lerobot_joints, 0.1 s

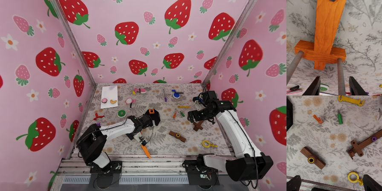R joints 4 71 73 -75 -4 -6, 247 -279 204, 28 9 -96, 19 -98 -4, 96. L joints -49 90 56 -56 -17 85, 203 145 57, 21 20 -96, -71 70 -1, 47. Camera -118 62 886, 63 0 -78, -1 -100 -1
{"right_j1.pos": 4.3, "right_j2.pos": 71.2, "right_j3.pos": 73.5, "right_j4.pos": -75.5, "right_j5.pos": -3.9, "right_j6.pos": -6.5, "right_grip.pos": 100, "left_j1.pos": -49.0, "left_j2.pos": 90.3, "left_j3.pos": 55.8, "left_j4.pos": -56.3, "left_j5.pos": -17.0, "left_j6.pos": 85.0, "left_grip.pos": 49}

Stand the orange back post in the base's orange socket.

{"right_j1.pos": 4.3, "right_j2.pos": 71.2, "right_j3.pos": 73.5, "right_j4.pos": -75.5, "right_j5.pos": -3.9, "right_j6.pos": -6.5, "right_grip.pos": 100, "left_j1.pos": -52.9, "left_j2.pos": 91.8, "left_j3.pos": 56.7, "left_j4.pos": -57.9, "left_j5.pos": -16.1, "left_j6.pos": 82.0, "left_grip.pos": 48}
